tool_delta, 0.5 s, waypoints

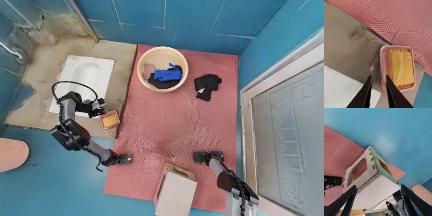R 116 727 -379, -29 96 -2, -84 -26 -48, 92. L -427 884 223, 52 85 4, 38 -19 -90, 30. Camera 975, -2 96 27, 100 2 0

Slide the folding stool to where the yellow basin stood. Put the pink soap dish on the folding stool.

R506489550518490496500 L501506532501500500499
